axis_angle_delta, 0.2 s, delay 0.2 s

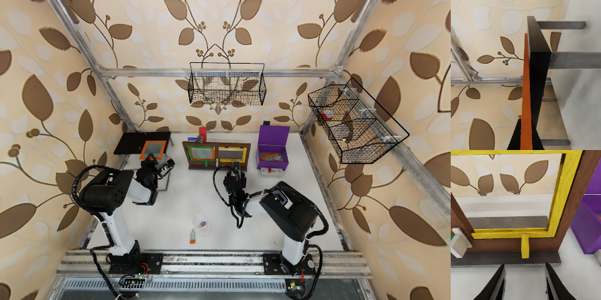R 389 -102 85, 96 -5 -27, -5 -100 1, 40. L 461 341 118, 96 28 -2, -2 1 -100, 4. Camera -55 -54 801, 63 0 -78, 0 -100 0

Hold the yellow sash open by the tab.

right position: 0.0 0.0 0.0; rotation: -0.73 0.60 0.33 0.1; gripper: 4.0
left position: -2.9 -0.1 4.6; gripper: 0.0
